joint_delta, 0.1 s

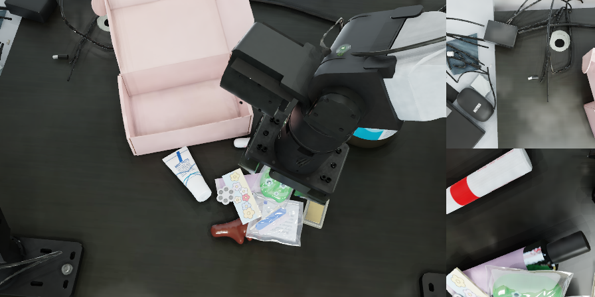R joints 64 93 58 -46 -2 84, 130 -28 47, 4 16 -99, -32 -93 -17, 60. L joints 12 77 97 -84 6 11, 274 351 297, 46 -1 -89, 0 -100 1, 92. Camera -98 19 556, 46 4 -89, 9 -100 0

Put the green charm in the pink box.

R500510485520501500501
